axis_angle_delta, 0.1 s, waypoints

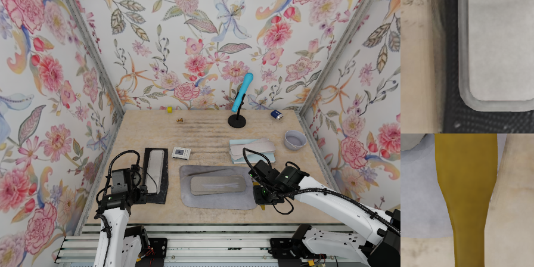R 158 -174 108, 17 2 -99, 3 -100 -2, 17. L 191 328 93, 49 2 -87, 2 -100 0, 39. Camera -124 67 863, 64 1 -77, 0 -100 -1

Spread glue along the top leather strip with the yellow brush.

right position: 4.0 -7.0 -4.0; rotation: -0.32 -0.86 -0.40 3.8; gripper: 1.2
left position: 0.0 0.0 0.0; rotation: 0.75 -0.45 0.48 0.4; gripper: 3.8
